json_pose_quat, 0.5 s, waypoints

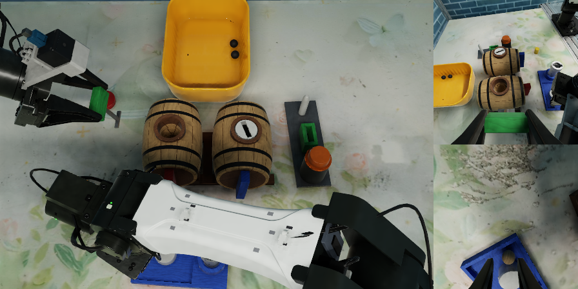R 201 125 40, 16 10 -98, 84 -53 9, 28. L 343 169 221, -1 -85 -53, -99 7 -8, 44. Camera 11 4 730, 46 0 -89, 0 -100 0
{"right": {"position": [0.201, 0.125, 0.040], "rotation": [0.004, -0.870, -0.484, -0.097], "gripper": 0.028}, "left": {"position": [0.343, 0.169, 0.221], "rotation": [0.330, 0.582, -0.652, 0.357], "gripper": 0.044}}

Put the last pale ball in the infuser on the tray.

{"right": {"position": [0.203, 0.118, 0.021], "rotation": [-0.004, -0.870, -0.485, -0.088]}, "left": {"position": [0.343, 0.170, 0.221], "rotation": [0.329, 0.581, -0.653, 0.358], "gripper": 0.000}}
